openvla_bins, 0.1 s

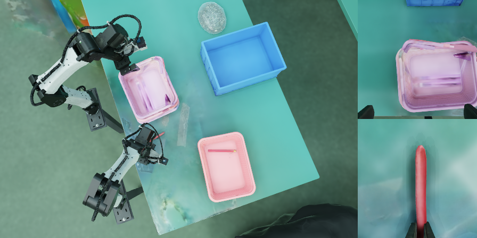R -136 173 1337, 22 26 94, -40 90 -16, 8. L -182 -242 1107, 47 -2 88, 33 93 -16, 94. Camera 1362, 0 -19 -98

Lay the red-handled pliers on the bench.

128 128 128 128 128 128 0 128 128 128 128 128 128 255
